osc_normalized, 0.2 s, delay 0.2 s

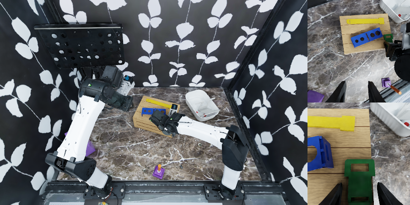R 321 -42 134, 61 -20 -76, -30 -95 1, 57. L 302 179 328, 39 -32 -87, -42 -90 14, 34. Camera -120 63 871, 63 0 -78, 1 -100 1

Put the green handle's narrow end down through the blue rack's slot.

[0.004, 0.002, -0.001, 0.008, 0.004, -0.003, 0.16, 0.000, 0.000, 0.000, 0.000, 0.000, 0.000, 0.27]
